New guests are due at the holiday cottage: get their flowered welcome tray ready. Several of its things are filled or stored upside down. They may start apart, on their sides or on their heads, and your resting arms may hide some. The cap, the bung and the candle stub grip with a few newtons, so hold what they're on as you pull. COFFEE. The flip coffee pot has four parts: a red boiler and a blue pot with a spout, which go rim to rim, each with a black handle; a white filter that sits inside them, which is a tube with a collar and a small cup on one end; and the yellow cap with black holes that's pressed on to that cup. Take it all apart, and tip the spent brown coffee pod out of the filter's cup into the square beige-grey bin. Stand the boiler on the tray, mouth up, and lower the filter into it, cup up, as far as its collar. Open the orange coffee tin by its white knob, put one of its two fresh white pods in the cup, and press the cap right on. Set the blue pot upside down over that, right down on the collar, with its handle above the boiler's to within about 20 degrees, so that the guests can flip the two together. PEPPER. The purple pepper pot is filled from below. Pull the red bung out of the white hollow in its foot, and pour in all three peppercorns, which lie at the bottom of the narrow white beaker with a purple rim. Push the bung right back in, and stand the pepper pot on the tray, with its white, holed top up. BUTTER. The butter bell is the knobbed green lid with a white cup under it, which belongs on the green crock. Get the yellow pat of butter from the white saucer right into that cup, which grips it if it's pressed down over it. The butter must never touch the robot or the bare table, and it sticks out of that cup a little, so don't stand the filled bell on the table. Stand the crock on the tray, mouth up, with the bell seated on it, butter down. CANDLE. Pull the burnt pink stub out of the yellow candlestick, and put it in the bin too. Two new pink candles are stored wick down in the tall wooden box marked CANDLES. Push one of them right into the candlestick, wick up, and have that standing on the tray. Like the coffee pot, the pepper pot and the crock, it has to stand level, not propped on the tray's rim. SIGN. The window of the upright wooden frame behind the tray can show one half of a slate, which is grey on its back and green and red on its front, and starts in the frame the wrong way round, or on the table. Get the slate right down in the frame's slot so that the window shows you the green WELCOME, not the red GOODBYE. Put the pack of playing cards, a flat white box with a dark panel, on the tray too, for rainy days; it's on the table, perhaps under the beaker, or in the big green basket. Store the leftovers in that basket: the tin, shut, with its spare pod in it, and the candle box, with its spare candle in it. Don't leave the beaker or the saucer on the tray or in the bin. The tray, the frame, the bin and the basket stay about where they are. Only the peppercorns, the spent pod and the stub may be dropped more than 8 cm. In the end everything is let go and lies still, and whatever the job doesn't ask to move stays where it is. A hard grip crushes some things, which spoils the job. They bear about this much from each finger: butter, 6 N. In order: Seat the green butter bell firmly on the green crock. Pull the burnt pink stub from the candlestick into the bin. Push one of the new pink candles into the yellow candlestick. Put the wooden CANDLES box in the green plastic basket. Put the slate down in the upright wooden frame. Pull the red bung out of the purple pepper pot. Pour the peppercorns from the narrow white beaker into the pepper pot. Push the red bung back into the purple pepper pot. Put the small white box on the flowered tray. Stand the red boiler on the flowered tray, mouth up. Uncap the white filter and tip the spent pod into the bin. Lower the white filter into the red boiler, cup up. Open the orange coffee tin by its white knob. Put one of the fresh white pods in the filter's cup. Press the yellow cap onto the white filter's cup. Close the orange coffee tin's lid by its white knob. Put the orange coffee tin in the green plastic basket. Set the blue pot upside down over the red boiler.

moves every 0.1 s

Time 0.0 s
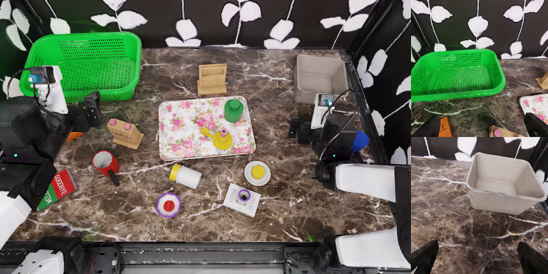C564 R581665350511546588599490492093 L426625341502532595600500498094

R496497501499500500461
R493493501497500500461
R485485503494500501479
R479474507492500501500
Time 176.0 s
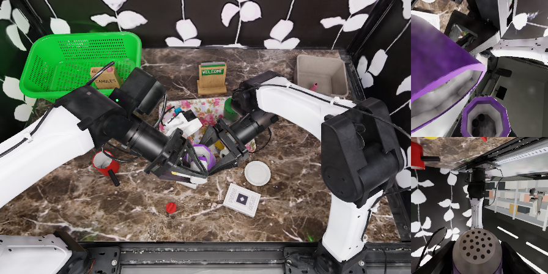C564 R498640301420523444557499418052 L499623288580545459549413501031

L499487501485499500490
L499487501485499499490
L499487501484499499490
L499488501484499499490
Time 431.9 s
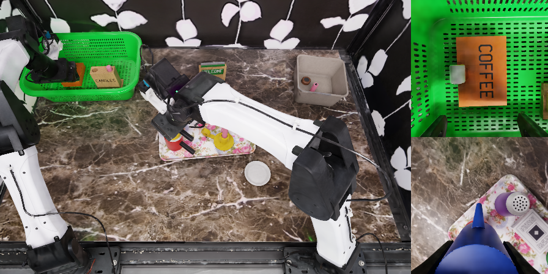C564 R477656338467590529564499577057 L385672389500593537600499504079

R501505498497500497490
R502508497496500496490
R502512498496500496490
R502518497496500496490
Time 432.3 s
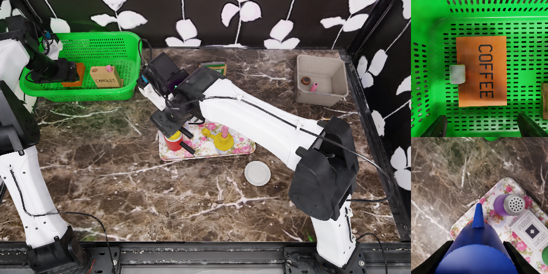C564 R477652338467590529564499577057 L385672389500593537600499504079

R503522498496500496490
R502522498497500496490
R502522498497500496490
R502522498497500496490
R502522498497500496490
R502521498497500496490
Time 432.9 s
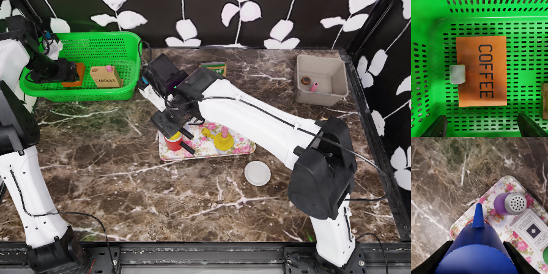C564 R477654338468591528564499577057 L385672389500593537600499504079

R502517498497500497490
R501509499
R500502499
hold
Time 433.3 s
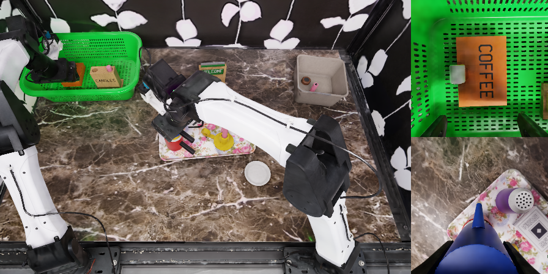C564 R477658338470592526564499577057 L385672389500593537600499504079

hold
R500500500
R500502500
R500503500
R499502501
R500502501500500500490
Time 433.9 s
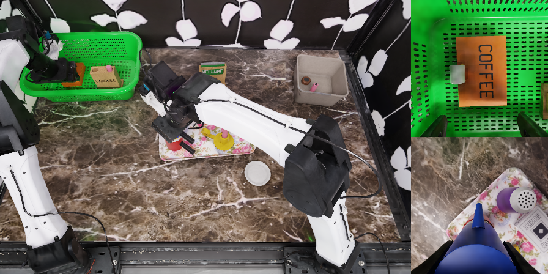C564 R477659337470592526564499577057 L385672389500593537600499504079

R500502501
R500504501
R500507501499501499490
R499509501500501500490
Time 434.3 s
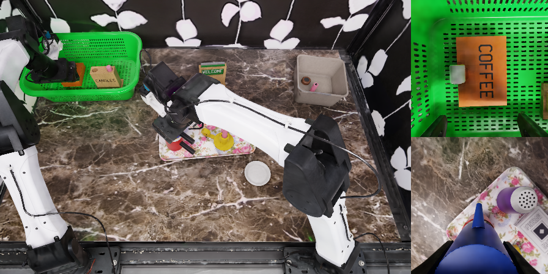C564 R477660337471592526564499577057 L385672389500593537600499504079

R499510501
R499511500500501501490
R498509501
R498508501
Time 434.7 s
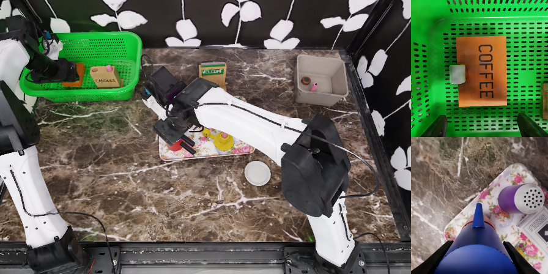C564 R477663337471592526564499577057 L385672389500593537600499504079

R498505501
R498503501
R498502502
R499501501
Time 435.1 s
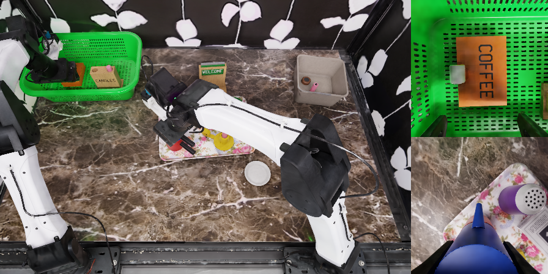C564 R477664337470592526564499577057 L385672389500593537600499504079

R499501501
hold
hold
R499501501500500500518 L501493495
